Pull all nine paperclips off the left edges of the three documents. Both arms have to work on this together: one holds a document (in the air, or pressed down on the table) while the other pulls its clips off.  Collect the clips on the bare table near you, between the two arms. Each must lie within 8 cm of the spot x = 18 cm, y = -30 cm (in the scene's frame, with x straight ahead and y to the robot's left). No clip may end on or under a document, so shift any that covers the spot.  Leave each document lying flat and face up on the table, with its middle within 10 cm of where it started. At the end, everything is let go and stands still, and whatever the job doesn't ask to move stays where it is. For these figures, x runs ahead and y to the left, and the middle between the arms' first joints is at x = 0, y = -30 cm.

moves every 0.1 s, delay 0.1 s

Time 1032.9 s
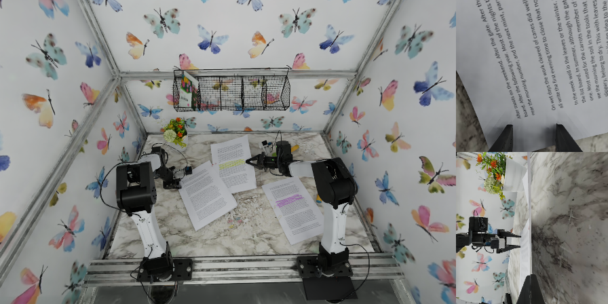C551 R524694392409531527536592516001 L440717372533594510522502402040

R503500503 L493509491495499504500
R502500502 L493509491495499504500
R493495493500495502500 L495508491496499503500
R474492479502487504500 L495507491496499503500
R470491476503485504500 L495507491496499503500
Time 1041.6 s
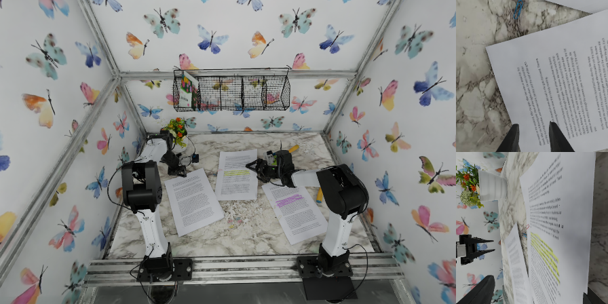C551 R528701383420545539547588495084 L453700380534594503509500400030

R500513502501500500510 L554501516499515488500
R500513502 L551505513498514488500
R504509502 L541509508497512489500
R509505501 L533511505497510491500
R514503501 L525512502497509492500
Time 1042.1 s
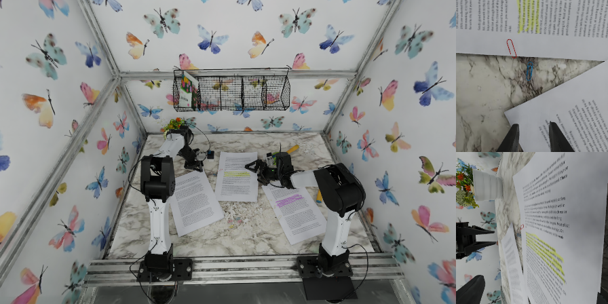C551 R529704383420546540547588493094 L470704389542591496492500400030

R515502500503499501500 L521513502497508492500
R514499498503497501500 L515508500498506493500
R512497497504496501500 L511503497498504494500
R512494497504496501500 L508497496498503495500
R512493496504496501500 L507495496499502496500
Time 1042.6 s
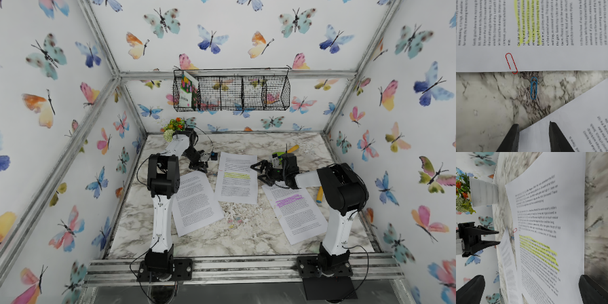C551 R537706384422546541547588491094 L474709390545589493487499401030

R512487495503496501500 L507496496499502496500
R511481495503495501500 L506497495498502496500
R508470496504495501500 L506498495498502497500
R504464496503495501500 L504499496
R502461497503496501500 L503499498
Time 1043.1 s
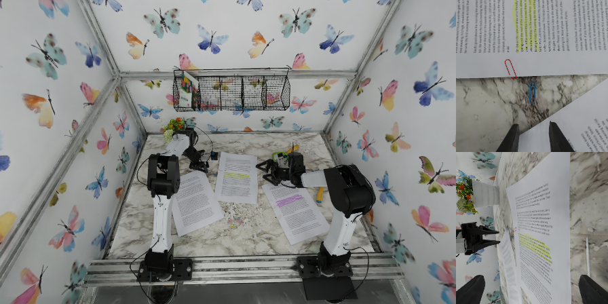C551 R542702383421546541547588491094 L475708389548587491485498401030

R501460498503496502500 L501500500
R500471498503496501500
R499482498502496501500
R498490498501497501500
R497491499502497501500
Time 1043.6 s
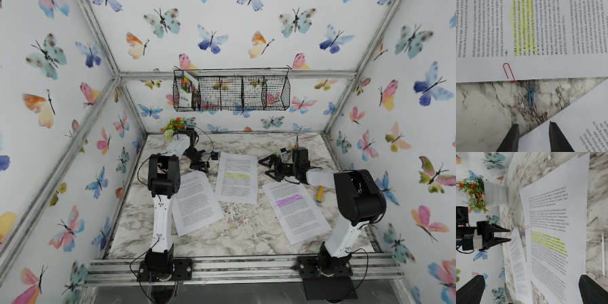C551 R543695383421546541547588492094 L476707389548587491484498401030

R497489500503497501500
R497489501503497501500
R497489501504497501500
R498490502503498501500
R499493501
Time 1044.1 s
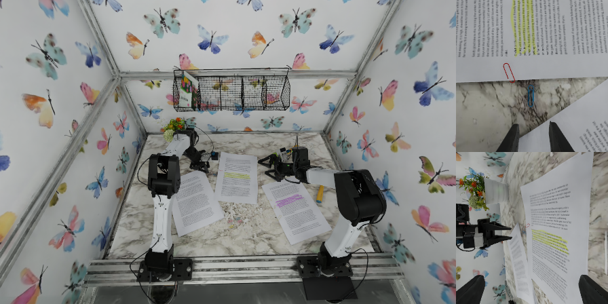C551 R543693383420545539547588494094 L476707389548587491484498401030

R500497501
hold
hold
hold
R492511504493496484460 L510507500
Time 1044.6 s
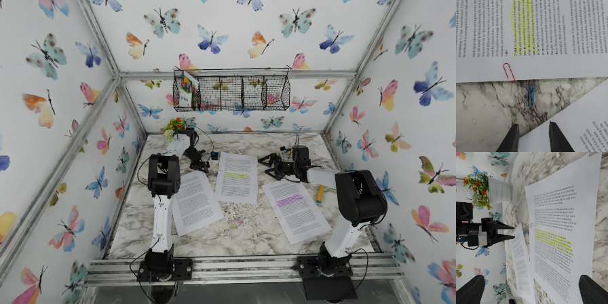C551 R543692383419544539546589496094 L476707389548587491484498401030

R484521508487492469460 L521514499500501500500
R478532511483488454460 L524518499
R478556500477487443460 L522520498
R488577488474488436461 L512521499
R498581482475489431480 L506520501
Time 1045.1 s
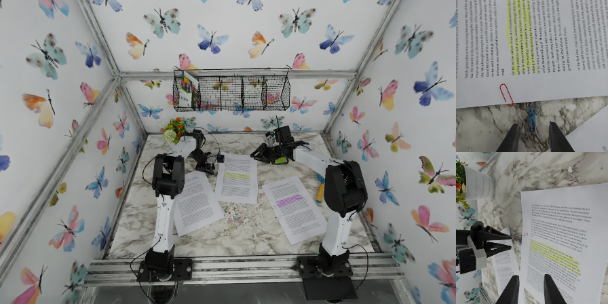C551 R528691394440576527579562502010 L484712388548587489480498402030

R509571480480492445500 L501518502
R515558481484496460500 L500516502
R524543479487500474500 L499515500
R524530487491502483500 L499515499
R517522491494502489500 L499513498
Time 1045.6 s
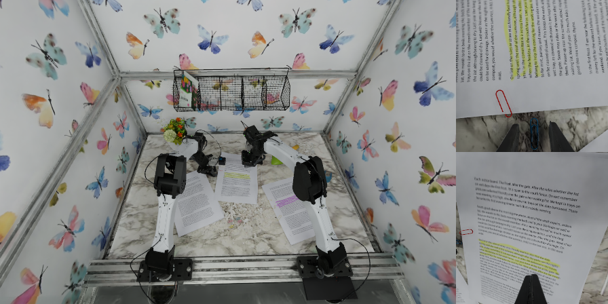C551 R526705391475596512597524504003 L484717389548587490481499402030

R512520493495501492500 L499509500
R510519495496501493500 L499506500
R509519495496501493500 L499506500
R508518496496501494500 L499506500
R505515496497501496500 L499506500
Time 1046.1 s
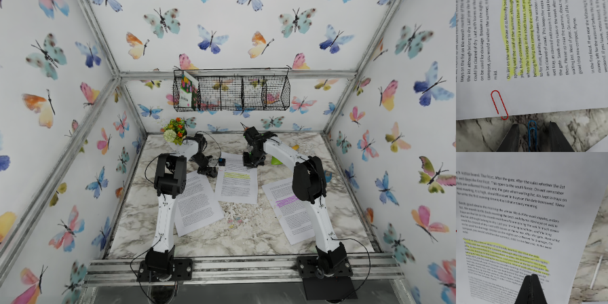C551 R528708389481598510598519503003 L484718388548587490482498402030

R502507498 L499506499
L499505499
L498505499
L497505499501500503500
L497505499501500503500
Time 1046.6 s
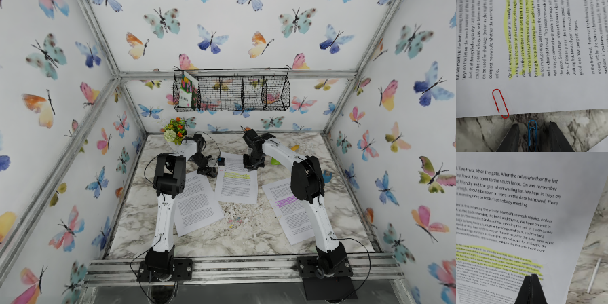C551 R529710389483598509599517503003 L484718388551586490484498401030

L497505499501501503500
L497505500500501503500
L497505499500501503500
L497505499500501503470
L497505500500501503470
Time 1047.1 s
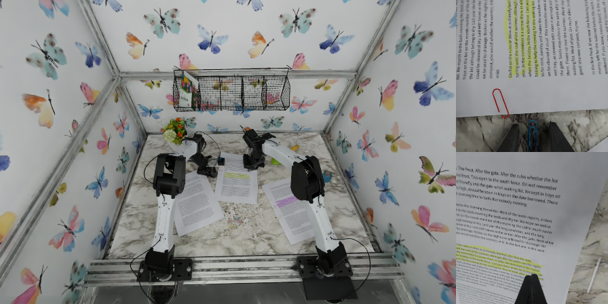C551 R529711389483598509599517502003 L484717388551586489484497401012

L497505502501501503488
L497505502502501503494
R499498500 L497505502502501503494
R500498501 L497505502502501503494
R499498501 L498499504502501503494
R499497501 L499493505502501503494
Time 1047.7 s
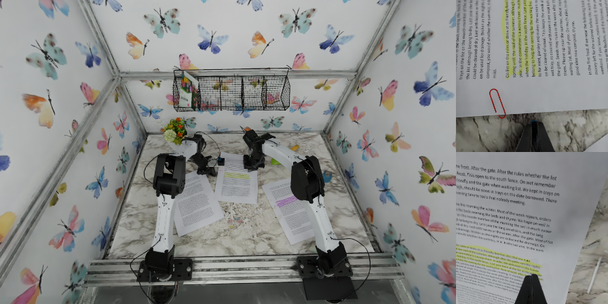C551 R529711389483598508599516502003 L484717388551586489484497401007

R499497501 L499488505502501503494
R499497501 L499483506502501503494
R500497500 L500479503
R500497500 L501476500
R500497500 L501481497
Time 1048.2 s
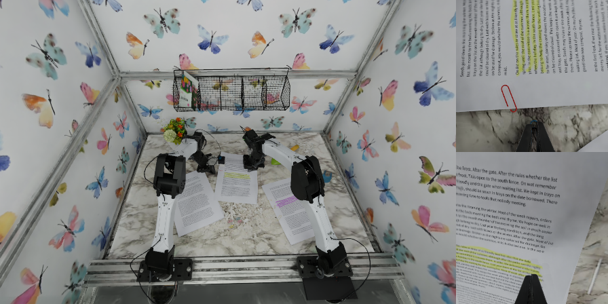C551 R529711389483598508599517502003 L483715390548587492484499401007

R500497500 L501484497
R500497500 L501486497
R500497501 L502486498
R500497501 L502486499
R500498501 L502486500
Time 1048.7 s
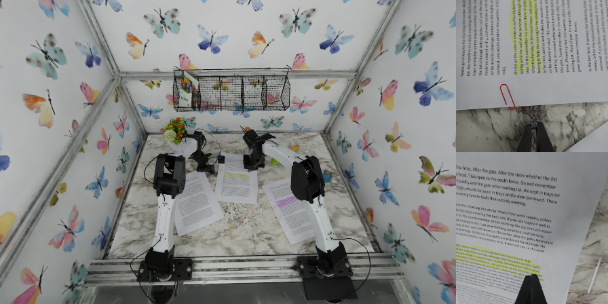C551 R529711389483598509599517502003 L483714389547588490484497401007

L502487500
L502490500
L501493499
L501494500
L501494501
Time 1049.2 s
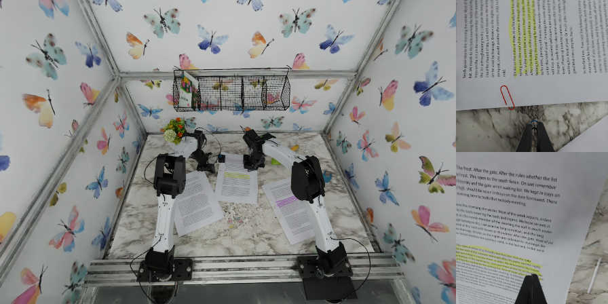C551 R529711389483598509599517502003 L483712389547587489484496401007

L501494502
L501494502
L501494502
L501494502
L501495502
L501497501
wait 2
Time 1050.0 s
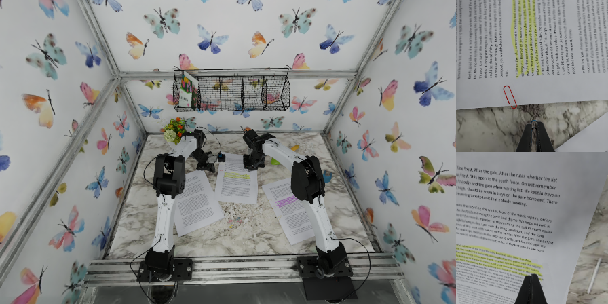C551 R529711389483598509599517502003 L483711389547588490483498401007

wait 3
L510490486500495499494
L521478472500491499494
L536478451500484499494
L549483446502479499494
L553496442501475499494
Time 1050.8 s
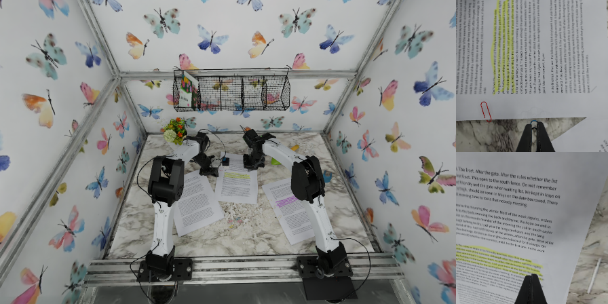C551 R529710389483598509599517502003 L493704372548587493490497401007

L552505448501471500494
L550509453502468500494
L549508456503466501494
L545509463504467500494
L541510471504467499494
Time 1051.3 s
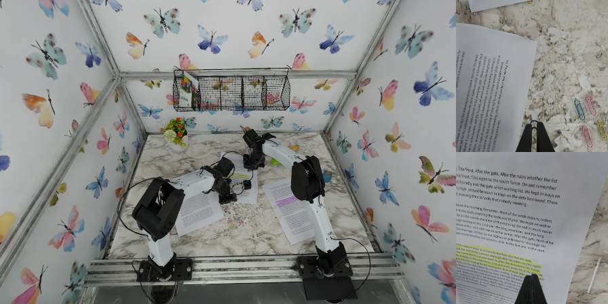C551 R529710389483598509599517502003 L515705341547588501512495401007

L527517488504472499494
L516521501504476499494
L507521512504482499494
L505522512504487499494
L503525511503491500494
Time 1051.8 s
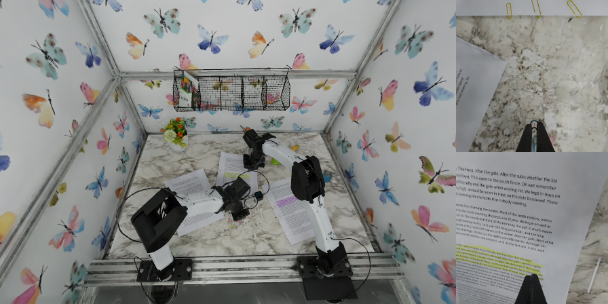C551 R529710389483598509599517502003 L522709334548587512531497405007

L502529508502493502494
L500525508502494502494
L499519508502494502494
L498514508502495502514
L498513508502495502514
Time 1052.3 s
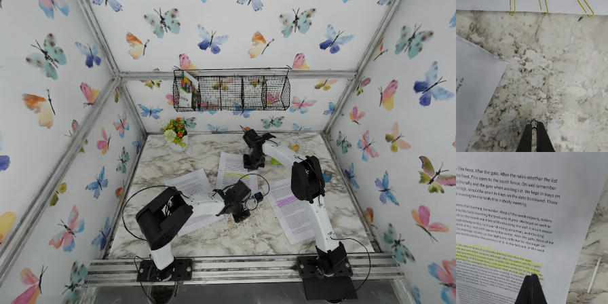C551 R529710389483598509599517502003 L523713335548587514533497406008

L497514507502496502512
L497514507502496502500
L497513505501496503500
L498508504501497502500
L500503503
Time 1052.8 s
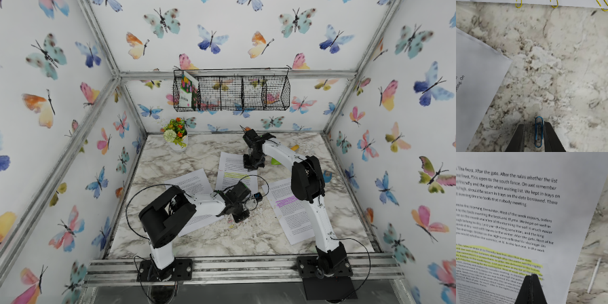C551 R529710389483598509599517502003 L522716336545588516536499407020

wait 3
L499501498
L499501499
L499501499
hold
R500512499 L495483507499501500510
R500523499 L491466515499501500510
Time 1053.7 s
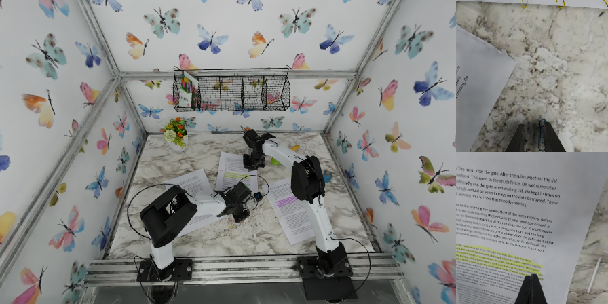C551 R529711389483598509599517502003 L522716336545588517537499407024

R501529498 L480466540500503500506
R501528498 L472468564501505498500
R501524499 L464479575501508498500
R501522499 L461494573499512500500
R501517499 L462502566498515501500
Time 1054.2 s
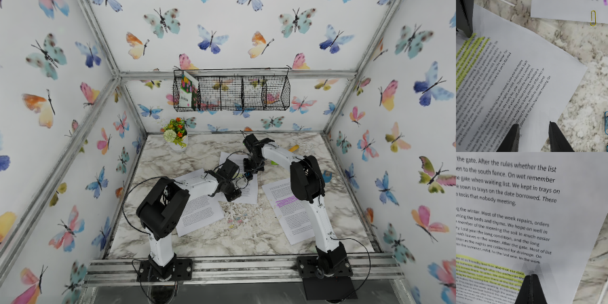C551 R530719388483598508599516502003 L510708363544587520540501409030

R500512500 L464501564497516500500
R500512500 L467496560498516498500
R500512500 L470494556498515498500
R500512500 L478497535497513498500
R500512500 L486501519496511498500
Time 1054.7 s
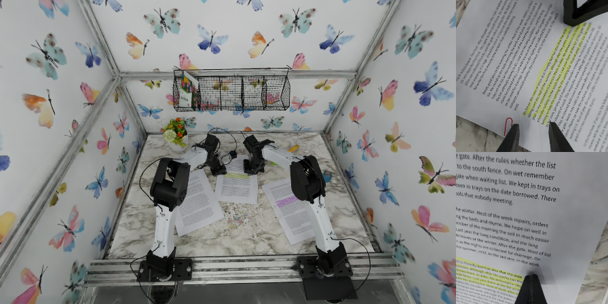C551 R530719388483598509599517502003 L494709394545588517532502405030

R500511500 L493506502495509498500
R500511500 L498509498496507498500
R500511500 L500510497497505498500
R501511500 L502510498498504497500
R500511500 L503507499499504497500
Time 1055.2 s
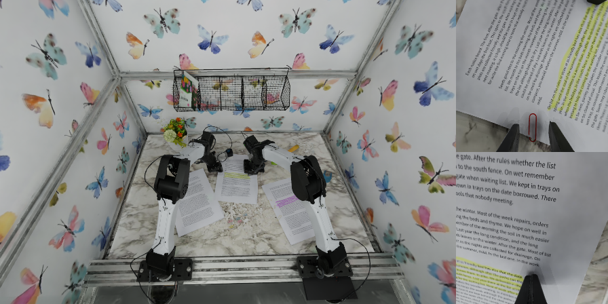C551 R530719388483598510598517502003 L492715395545589511527499404030

R500511500 L503505500500503497500
R500511500 L503504500500503497500
R500511500 L502504499500502497500
R500511500 L501508497499502497500
R500511500 L500511495499502497500
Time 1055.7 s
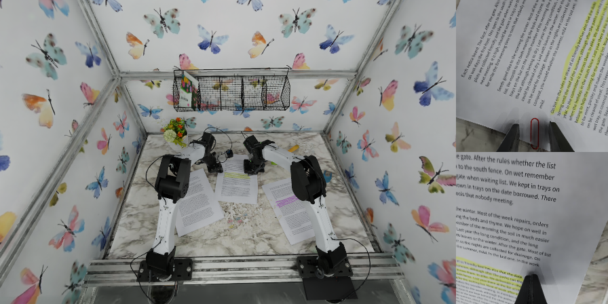C551 R530719388483598510598517502003 L492717396545589512526500403030

R500511500 L501508495499502497500
R500511500 L501505496499502497500
R500511500 L500505497
R500511500 L498505497
R500511500 L499505497
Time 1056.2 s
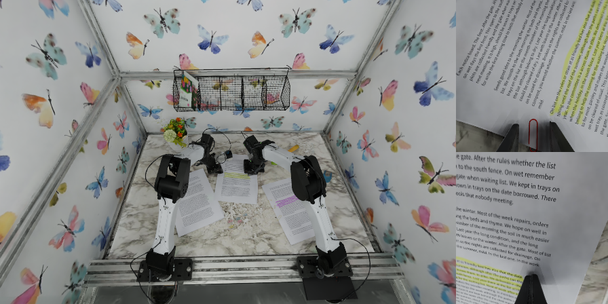C551 R530719388483598510598517502003 L492717395547587511526498404030

R500511500 L499505497
R500511500 L498505497
R500511500 L498505497
R500511500 L498505497
R500511500 L498505497
R500511500 L498505497
R500511500 L498505497
R500511500 L498505497
R503512497 L498505498
R505514494 L498505498
R505514494 L498505498499502501470
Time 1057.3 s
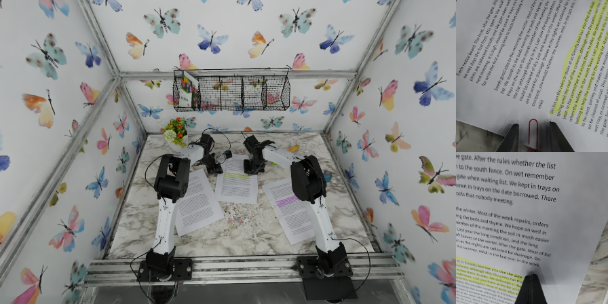C551 R530719388481598511598518502003 L492717395548587511526498403030

R504514494497500499500 L498505498499502501470
R504514494496500498500 L497505499499501502488
R504514493496500498500 L498505496498501501494
R505514493496500497500 L498505496498501501494
R504514493496500497500 L498505496498500501494
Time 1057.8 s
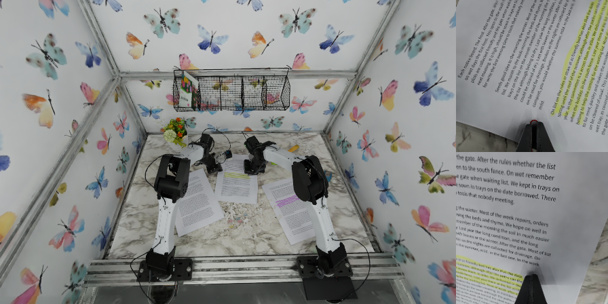C551 R530719388480597512598519503003 L492717396549587512525500403007

R504514493496500497500 L498499497
R505514493496500497500 L498492498
R505514493496500497500 L493492500
R505514493496500497500 L488492501
R504514493496500497500 L483492502
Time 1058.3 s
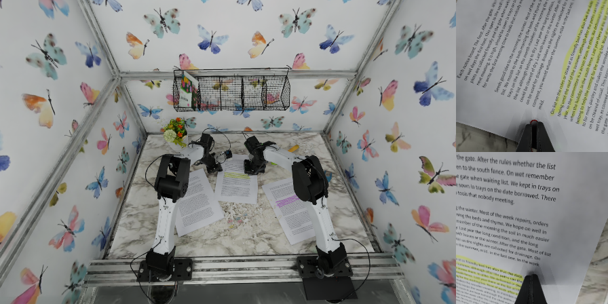C551 R530719388480597512598519503003 L492717396548587511523499403007

R505514493496500497500 L476492504
R505514493496500497500 L472487505
R505514493496500497500 L470482506
R505514493496500497500 L480477506
R505514493496500497500 L490473506
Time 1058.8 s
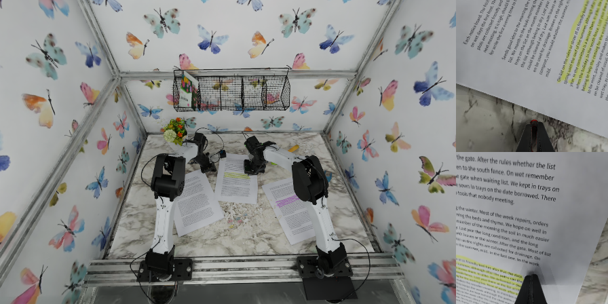C551 R530719388480597512598519503003 L482717395546588508525495403007

R505514493496500497500 L498474507503501498494
R505514493496500497500 L501477506503501498494
R505514493496500497500 L502481506504500498494
R505514493496500497500 L501483506504500498494
R505514493496500497500 L502484507504500498494
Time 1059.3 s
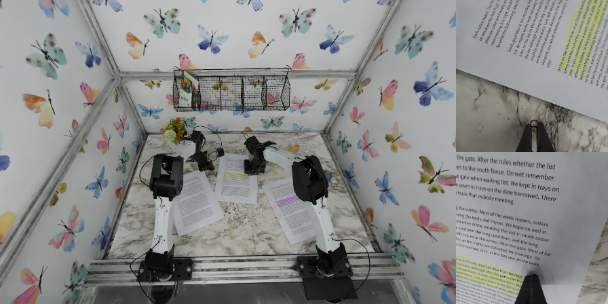C551 R530719388480597512598519503003 L481714396546589507524495403007

R505514493496500497500 L502484506504500497494
R505514493496500497500 L502484507504500497494
R505514493496500497500 L502485506504500498494
R505514493496500497500 L502485505503500498494
R505514493496500497500 L502487503503500498494
R505514493496500497500 L502489502
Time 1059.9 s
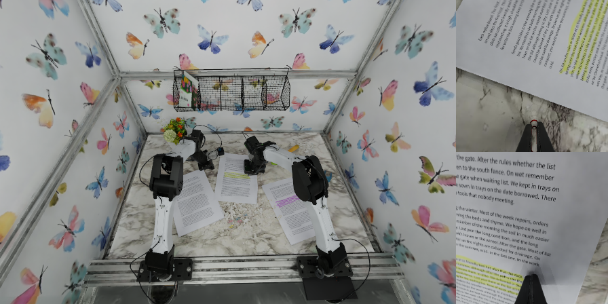C551 R530719388480597512598519503003 L481713397546588508524496403007

R505514493496500497500 L501491501
R505514493496500497500 L501493500
R505514493496500497500 L501497500
R505514493496500497500
R505514493496500497500 L500503499
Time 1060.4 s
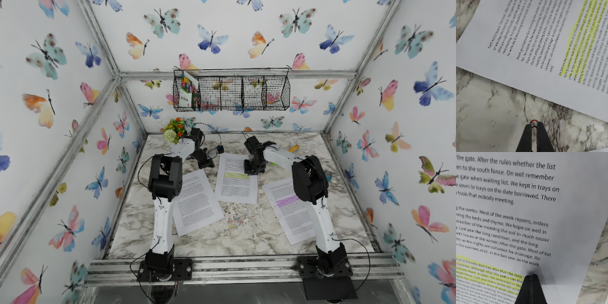C551 R530719388480597512598519503003 L481710397548587510524498403007

R505514493496500497500 L500503499
R505514493496500497500 L500503499
R505514493496500497500 L500503499
R505514493496500497500 L500503499
R505514493496500497500 L500502499
R505514493496500497500
R505514493496500497500
R505514493496500497500
R505514493496500497500
R503505496496500497500 L510490485499499500494
R501497500496500497500 L519479470499498500494
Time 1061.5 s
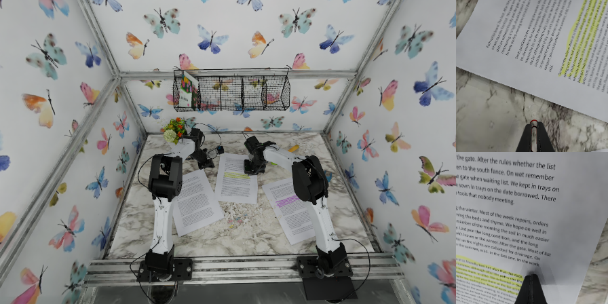C551 R530719388480597512598519503003 L481711396548587510524498403007

R501489500496500497500 L533479448500497500494
R502482498496500497500 L546481438502496500494
R504475494495500497500 L551490433503494500494
R505470492495500497500 L550498437503492501494
R505466492495500497500 L547502442504489501494
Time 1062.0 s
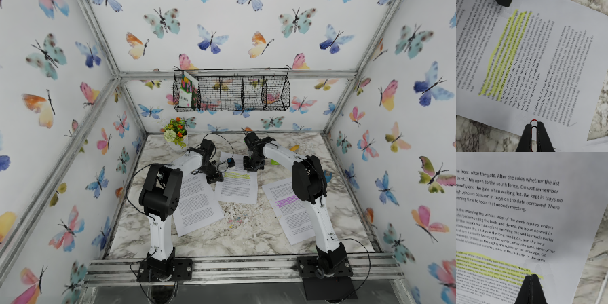C551 R528711390480597513598520503003 L498705366548587506523494403007

R506465491495500497500 L546501444504488501494
R516465484494505496540 L546501445505487500494
R526466478493511495540 L547501446505486500494
R552475463492520493539 L541506455504486500494
R573475454493526492519 L536511465504485500494
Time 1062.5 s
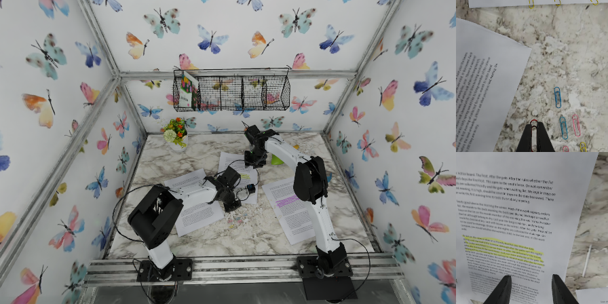C551 R533703386483598509598517495051 L518707335547588508525495403007

R586478450494531492510 L523516483504486500494
R585479458497532493500 L514519496504487499494
R582485460497532494500 L508521506504489499494
R581491458496532494500 L506524508504492500494
R578492457495531494500 L504521508503494501494
